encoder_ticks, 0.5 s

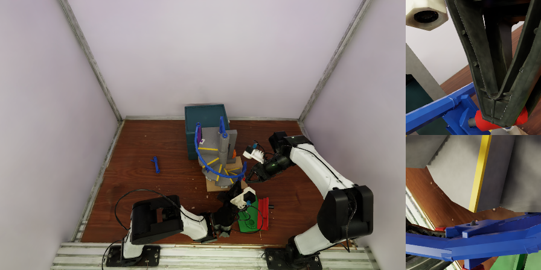R joints 8 90 74 -77 -44 -23, 246 -144 173, -14 68 -72, 47 -59 -66, 11. L joints -78 112 47 67 -54 31, 233 -102 158, 92 -39 0, -34 -80 -50, 0. Camera -110 35 874, 64 1 -77, 2 -100 0
2143,3073,2891,1176,1547,1783,11,1156,3326,2585,2814,1434,2405,0

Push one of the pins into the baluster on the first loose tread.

2140,3039,2847,1255,1516,1796,0,1156,3326,2584,2817,1435,2405,0
